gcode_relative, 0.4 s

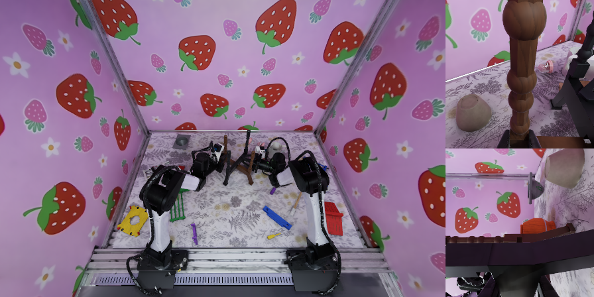R 455 -53 101, 38 92 1, 1 0 -100, 32. L 462 53 119, 76 -60 -23, -62 -78 0, 16. Camera -124 55 882, 64 0 -77, 0 -100 -1

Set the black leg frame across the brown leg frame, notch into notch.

T1 G91 G1 X1.0 Y-1.3 Z-1.6 A0.0 B0.0 C0.0 S0.0
T2 G91 G1 X0.0 Y0.0 Z0.0 A0.0 B0.0 C0.0 S0.0
